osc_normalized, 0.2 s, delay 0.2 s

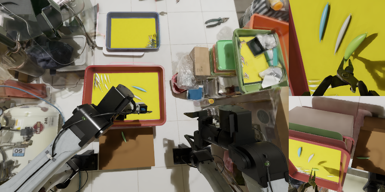R 178 -222 402, 23 42 -88, -97 -1 -26, 92. L 295 39 375, 37 -16 -92, -92 11 -39, 62. Camera 218 -35 912, 17 -4 -98, -5 -100 3

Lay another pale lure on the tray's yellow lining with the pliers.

[0.000, 0.000, 0.000, 0.000, 0.000, 0.000, -0.99, -0.002, 0.005, -0.010, 0.003, 0.002, 0.001, -0.28]
